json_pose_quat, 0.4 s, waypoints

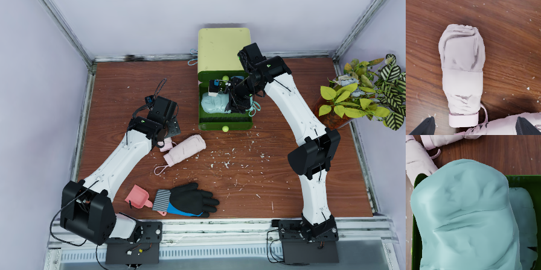R 416 -30 176, 1 51 -86, 100 -2 -1, 52. L 347 202 124, 42 9 -91, 29 -96 4, 71. Camera 15 45 927, 35 1 -93, -1 -100 -2
{"right": {"position": [0.416, -0.030, 0.176], "rotation": [0.187, -0.691, -0.673, -0.187], "gripper": 0.052}, "left": {"position": [0.347, 0.202, 0.124], "rotation": [0.011, -0.965, -0.149, -0.218], "gripper": 0.071}}

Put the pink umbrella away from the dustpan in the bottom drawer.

{"right": {"position": [0.413, -0.028, 0.182], "rotation": [0.196, -0.687, -0.673, -0.190], "gripper": 0.017}, "left": {"position": [0.341, 0.210, 0.121], "rotation": [0.040, -0.963, -0.158, -0.213], "gripper": 0.072}}
